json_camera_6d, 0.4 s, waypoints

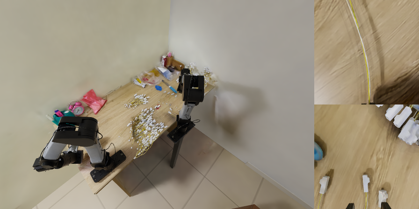R 221 -95 1083, 19 28 94, 92 28 -27, 27. L -455 298 806, 0 17 99, 100 -1 0, 5. Camera 829, 0 -66 -75
{"right": {"position": [0.221, -0.095, 1.083], "rotation": [0.340, -0.918, 0.206, 0.920, 0.280, -0.273], "gripper": 0.027}, "left": {"position": [-0.455, 0.298, 0.806], "rotation": [-0.006, -0.986, 0.166, 1.000, -0.007, -0.002], "gripper": 0.005}}

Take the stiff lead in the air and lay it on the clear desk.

{"right": {"position": [0.219, -0.079, 1.097], "rotation": [0.303, -0.930, 0.210, 0.938, 0.252, -0.239], "gripper": 0.028}, "left": {"position": [-0.445, 0.306, 0.819], "rotation": [-0.015, -0.989, 0.150, 1.000, -0.018, -0.019], "gripper": 0.000}}
